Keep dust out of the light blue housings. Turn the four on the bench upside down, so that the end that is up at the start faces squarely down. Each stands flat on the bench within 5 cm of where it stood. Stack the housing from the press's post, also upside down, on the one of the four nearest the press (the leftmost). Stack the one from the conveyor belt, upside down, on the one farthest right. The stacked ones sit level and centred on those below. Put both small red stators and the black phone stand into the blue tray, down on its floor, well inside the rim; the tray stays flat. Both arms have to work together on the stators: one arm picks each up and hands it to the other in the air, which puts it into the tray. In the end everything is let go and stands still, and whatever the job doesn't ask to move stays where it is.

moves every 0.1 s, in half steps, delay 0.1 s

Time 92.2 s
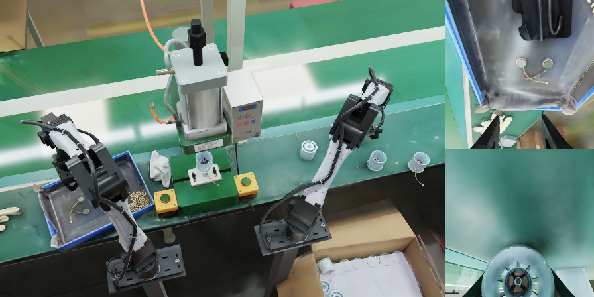C556 R604804475459591506481499402052 L384780407479597488554501416041

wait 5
R500502500
R500506500
R500506500498500499533
R500504500498500499533
R500504500498500499526
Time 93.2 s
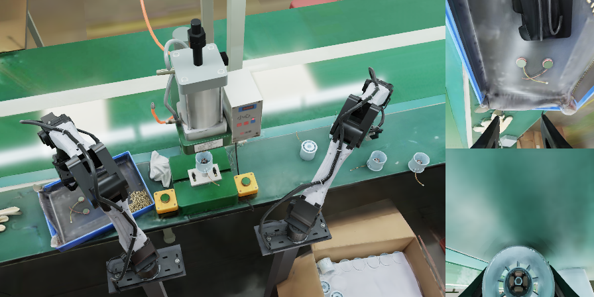C556 R604804475459591507482499402070 L384780407479597488554501416041

hold
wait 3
R500494500498500493500
R498484501497500489500
R494464500494502476500
R494442500493502465500
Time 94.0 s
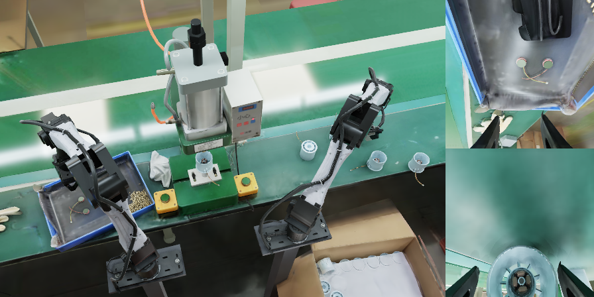C556 R605804474460592506481498402084 L384780407479597488554501416041

R489416503493500457500
R492398508497500450500
R499420502507458456500
R505450495514416464500
R507476489514378471500
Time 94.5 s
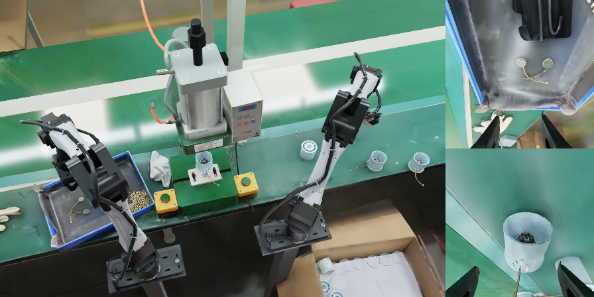C556 R603794476481598503491501400084 L384780407479597488554501416041

R503482488513358474500
R501476496515346475500
R500470500514340477500
R502468501514338477500
R502466501512336478500
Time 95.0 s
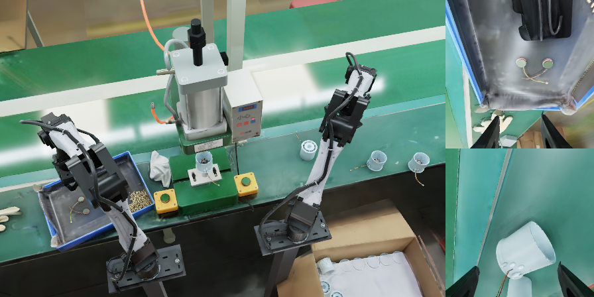C556 R604795475490600498568505427084 L384780407479597488554501416041

R502466501508336479500
R499466502503336480500
R499468502501336482500
R499468502498336483500
R500468500496336484500
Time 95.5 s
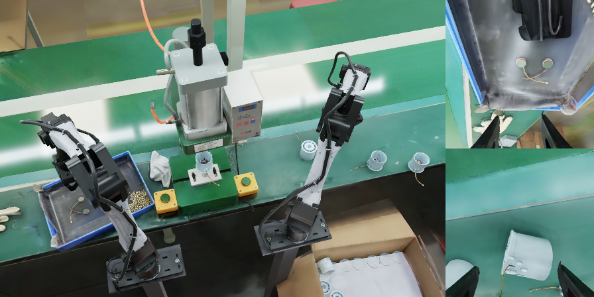C556 R604795475499600496599502517084 L384780407479597488554501416041

R499466502492336483500
R499466502490336485500
R499466502487336486500
R500480500484382475500
R502494501485426461500
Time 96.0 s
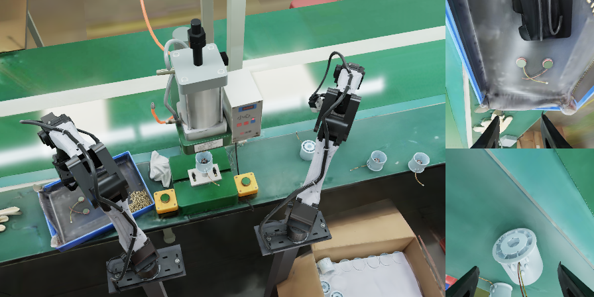C556 R605795475508599494542503591084 L384780407479597488554501416041

R501504498488462453500
R503504495489482449500
R514498493494492459500
R519494492497496470500
R519494492499500481500
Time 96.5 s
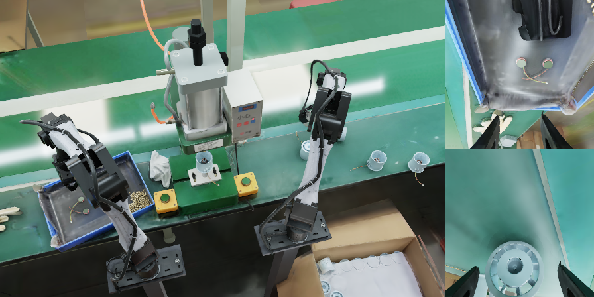C556 R604802475531594490519504598084 L384780407479597488554501416041

R514496493500500485500
R509494496501500490500
R506500493500500492500
R505502495
R506506493
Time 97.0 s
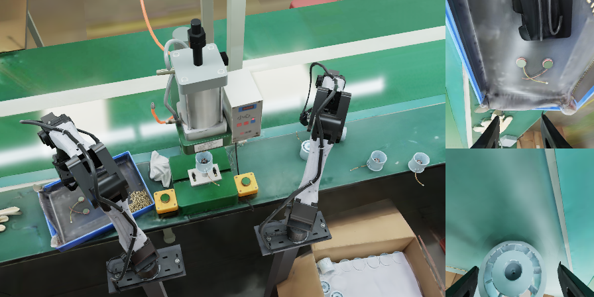C556 R607803475537593491519502598084 L384780407479597488554501416041

R506506493
R504502493
R504500493
R504498493
R504498493
R504498493
R504498493
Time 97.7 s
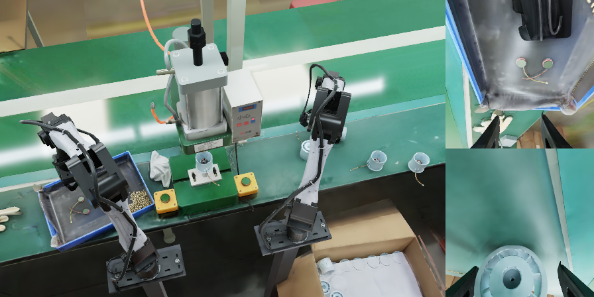C556 R607804475537592491519502598084 L384780407479597488554501416041

R503498495
R502496499
R500494500
R499494502
R499494502
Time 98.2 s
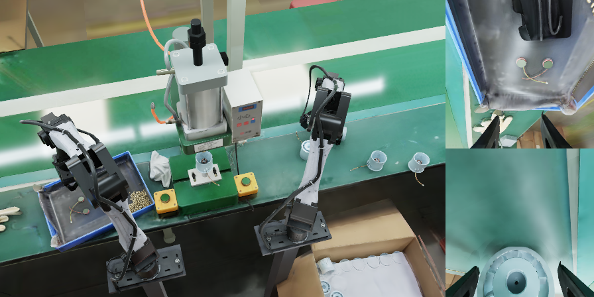C556 R607805474539592490519503598084 L384780407479597488554501416041

R499494502
R499494502
R499496502
R499496502
R499496502
R499496502
R499496502
R499496502
R499496502
R499496502
R499496502
R499496502
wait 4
R499500502499500502460
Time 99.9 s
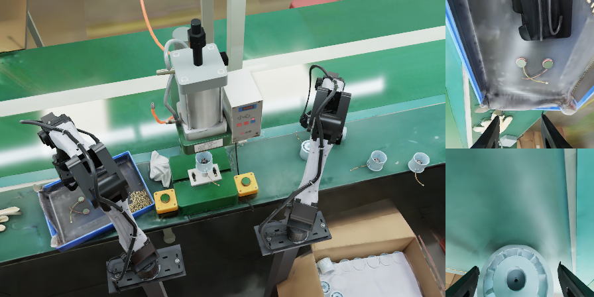C556 R607804474539592490519502598084 L384780407479597488554501416041

R500500500499500502460
R498498501500500500460
R499500502500500500460
R499500502500500500460
R500500500500500500460
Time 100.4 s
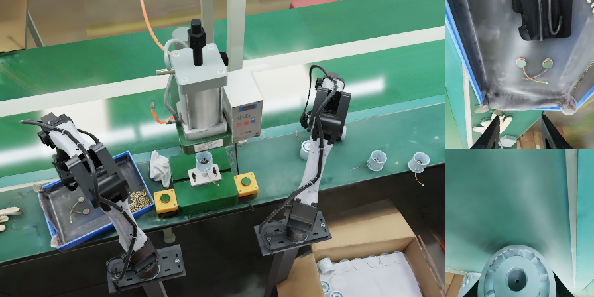C556 R607804474539592490519503598051 L384780407479597488554501416041

R499478502
R499458502
R502454507513512497490
R507456514527524491490
R504466507534536490490
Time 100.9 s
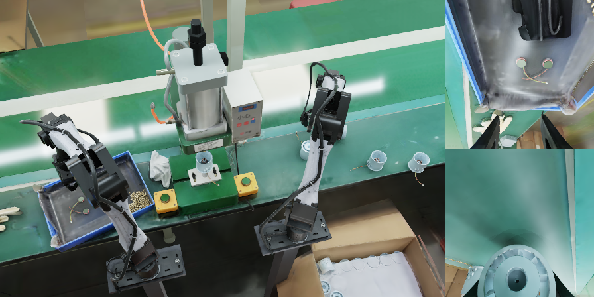C556 R607800474539592490521502598051 L384780407479597488554501416041

R504480499534542490490
R503492490530546489490
R505496489530546489490
R507494487530548487490
R509492488533548486490
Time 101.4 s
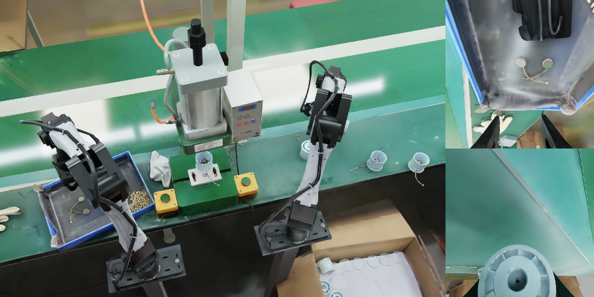C556 R608795475543590501542479588051 L384780407479597488554501416041

R509492488535548486490
R508492486533548486490
R508494486532548488490
R507494487535546486490
R506494487535546486490
